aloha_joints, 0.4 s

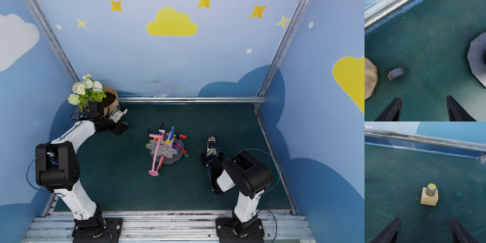R joints 28 103 16 66 30 3, 355 -215 71, 95 -7 -30, -4 -99 13, 60. L joints 4 105 77 -27 23 34, 468 269 142, 56 -36 -74, -59 -81 -6, 60. Camera -122 -54 889, 63 0 -77, 0 -100 0
[0.062, 1.828, 1.348, -0.471, 0.398, 0.586, 0.64, 0.485, 1.800, 0.278, 1.160, 0.527, 0.050, 0.64]

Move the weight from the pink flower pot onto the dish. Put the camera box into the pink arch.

[0.050, 2.115, 1.700, -0.675, 0.116, 0.206, 0.64, 0.395, 1.917, 0.385, 1.106, 0.453, 0.204, 0.64]
